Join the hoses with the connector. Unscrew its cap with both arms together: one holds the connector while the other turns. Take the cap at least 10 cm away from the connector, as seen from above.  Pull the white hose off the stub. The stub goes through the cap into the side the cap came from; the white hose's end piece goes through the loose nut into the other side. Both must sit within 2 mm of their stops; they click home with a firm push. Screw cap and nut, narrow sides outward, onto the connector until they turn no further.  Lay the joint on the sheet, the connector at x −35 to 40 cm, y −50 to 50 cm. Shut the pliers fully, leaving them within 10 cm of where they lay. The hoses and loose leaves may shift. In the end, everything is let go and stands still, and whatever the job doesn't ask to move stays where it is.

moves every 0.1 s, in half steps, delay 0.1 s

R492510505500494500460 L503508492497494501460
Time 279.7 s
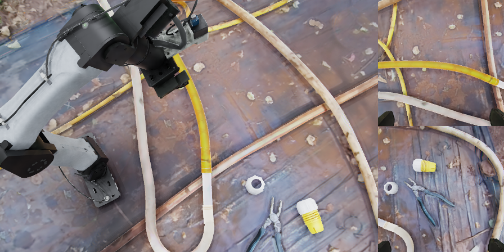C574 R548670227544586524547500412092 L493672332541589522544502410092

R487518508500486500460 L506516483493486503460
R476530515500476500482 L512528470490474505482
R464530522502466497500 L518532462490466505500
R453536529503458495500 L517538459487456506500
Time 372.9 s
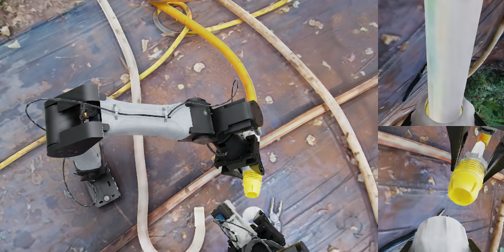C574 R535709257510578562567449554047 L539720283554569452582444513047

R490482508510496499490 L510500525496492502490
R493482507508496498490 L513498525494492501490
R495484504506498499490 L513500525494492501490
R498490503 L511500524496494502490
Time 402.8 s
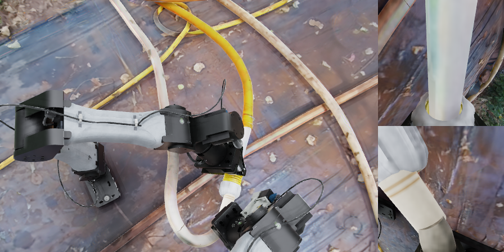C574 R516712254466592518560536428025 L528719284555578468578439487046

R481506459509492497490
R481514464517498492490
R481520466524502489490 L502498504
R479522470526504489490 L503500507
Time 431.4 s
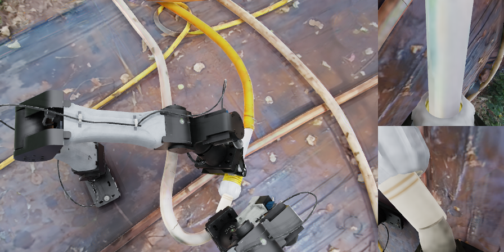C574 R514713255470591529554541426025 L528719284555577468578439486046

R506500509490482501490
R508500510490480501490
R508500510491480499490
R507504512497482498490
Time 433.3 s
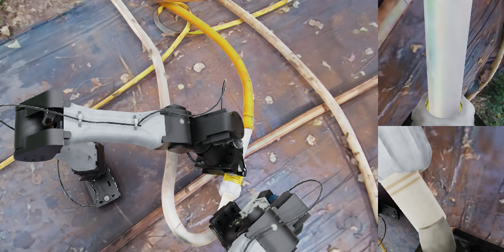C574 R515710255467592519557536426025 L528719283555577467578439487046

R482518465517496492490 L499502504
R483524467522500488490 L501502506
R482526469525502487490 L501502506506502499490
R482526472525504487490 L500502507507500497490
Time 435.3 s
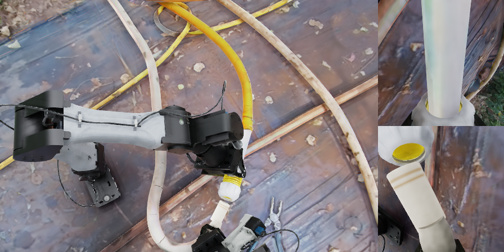C574 R511716251486582556556553437025 L528719283555577467578439486046

R501504496
R502504497
R502502497
hold
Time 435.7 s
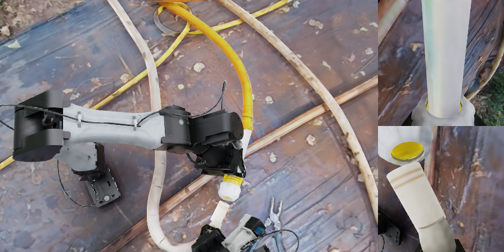C574 R511716251486582556557553437025 L528719283555577467578439486046

hold
hold
hold
hold
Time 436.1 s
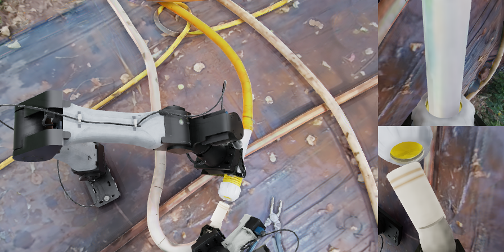C574 R511716251486582556557552437025 L528719283555577467578439486046

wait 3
R502500504
R505500508
R506502513
R507502519501502503490
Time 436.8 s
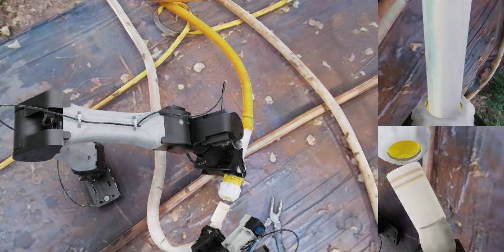C574 R511717251486583555558552437025 L528719283555577467578439486046

R507502519
R507500522502504504490
R507498526502504504490
R504496527504506505490
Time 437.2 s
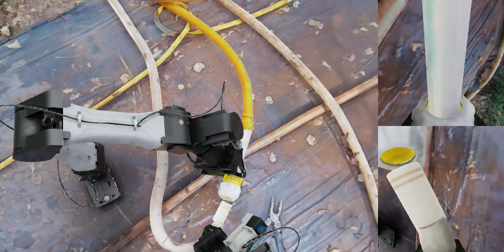C574 R513718251487583554558550436025 L528719283555577467578439486046

R504494524506506506490
R500492522506504506490
R500492519505504508490
R500492519506504506490
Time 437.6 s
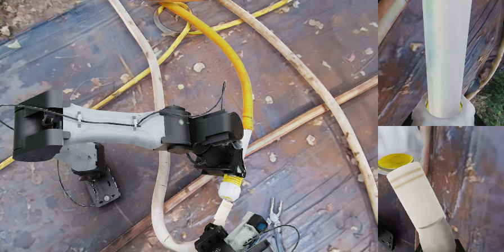C574 R513718252488584553558549435025 L528719283555577467578439486046

R500490519506504506490
R500490519507504504490
R500490514507502504490
R500490512505500503490
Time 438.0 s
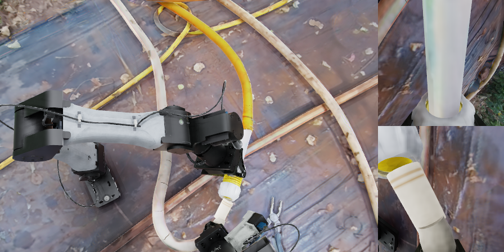C574 R513719253488584553556550434025 L528719283555577467578439486046

R499490509
R500488507
R498490506
R499494504
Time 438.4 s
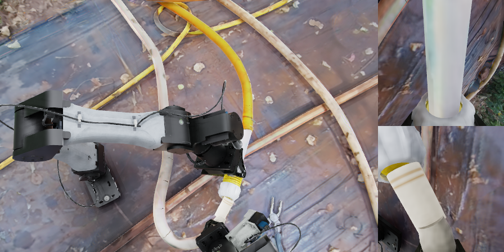C574 R513718254487583554555551434025 L528719283555577467578439486046

R499496502
hold
hold
hold
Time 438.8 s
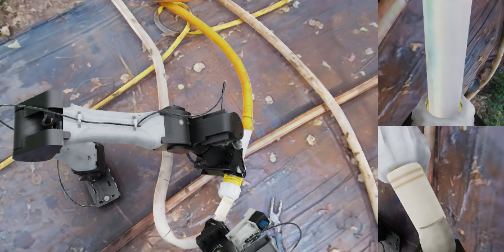C574 R513717254487583555555552435025 L528719283555577467578439486046

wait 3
R498504499
R496506499
R496508499
R494510501499498497490
R493512500
R494516498
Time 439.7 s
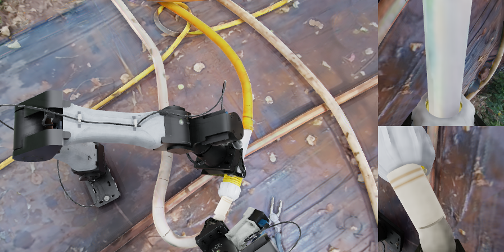C574 R513717255486582556556553436025 L528719283555577467578439486046

R492518497
R492522497
R491522496
R489520498494500501490
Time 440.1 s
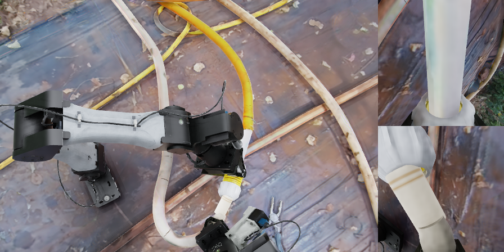C574 R513717255487582556557552437025 L528719283555577467578438486046

R491518496491498503490
R492514497488498507490
R497510498486496507490
R501506498484496506490
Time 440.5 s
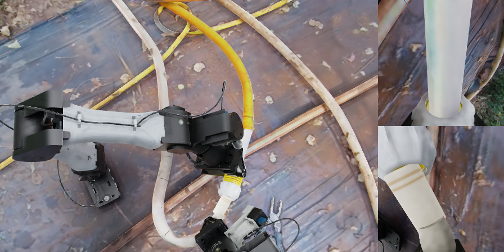C574 R513718255484583554556552436025 L528719283555577467578438486046

R504504498484494502490
R504504498486494500490
R506502499484492499490
R506502499484492499490
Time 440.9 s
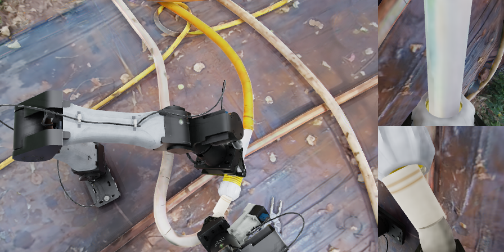C574 R512717255479585548554551433025 L528719283555577468578439486046

R508502498484490499490
R508502498487490498490
R507504500487490498490
R507502500487488498490
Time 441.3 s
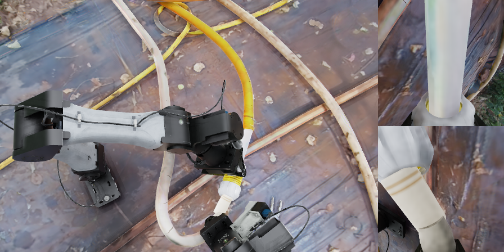C574 R513715255475587542554548431025 L528719283555577468578439486046

R507502500487488498490
R506502502487488498490
R508502503485488497490
R508502503485486497490
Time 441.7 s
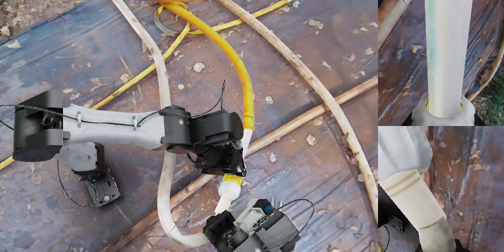C574 R514714255472589536554545429025 L528719283555577468578439486046

R508502505487486498490
R508502505487486498490
R507502507488486500490
R509500508489486498490
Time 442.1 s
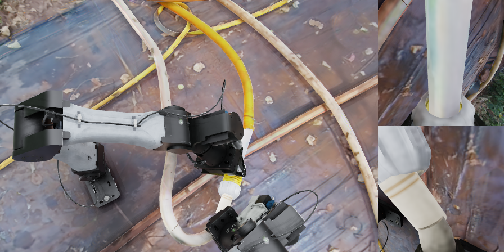C574 R514713255469591528555541427025 L528719283555577468578439486046

R508500510489486498490
R508502510489486498490
R508504510492488497490
R508508510498488496490
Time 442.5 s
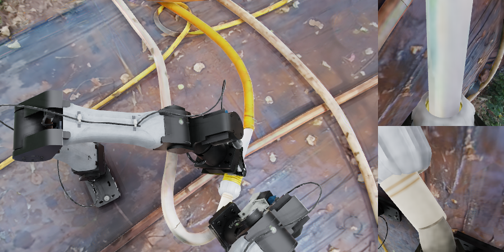C574 R515711255466592521556538426025 L528719284555577468578439486046

R506510509499490494490
R506510509501490496490
R506510509501490496490
R506510509501490496490
R506510509501490496490
R505510510501492496490
R504510505501492496490
R502508501501492496490
R500506493501492496490
R498506484501492496490
R495504475501492496490
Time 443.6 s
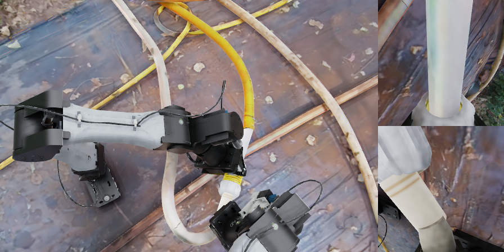C574 R515711255465592519557537426025 L528719284555577469578439486046

R490502467501490496490
R487504465504494493490
R485510461506496494490
R484518466514502490490 L501500506
